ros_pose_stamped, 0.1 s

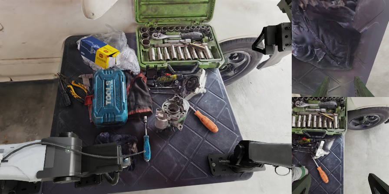R 275 -428 308, 49 2 -87, 3 -100 -1, 92. L 22 100 71, 5 -1 -100, -100 -6 -5, 42. Camera -47 -28 662, 46 -8 -89, -9 -100 4
right_pose: {position: {x: 0.2745, y: -0.4283, z: 0.3081}, orientation: {x: -0.967, y: -0.013, z: -0.254, w: 0.008}}
right_gripper: {position: 0.0922}
left_pose: {position: {x: 0.0217, y: 0.1005, z: 0.0706}, orientation: {x: -0.727, y: 0.686, z: -0.022, w: 0.014}}
left_gripper: {position: 0.0420}

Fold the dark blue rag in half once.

left_pose: {position: {x: 0.0098, y: 0.0864, z: 0.0572}, orientation: {x: -0.697, y: 0.717, z: -0.009, w: 0.003}}
left_gripper: {position: 0.0414}
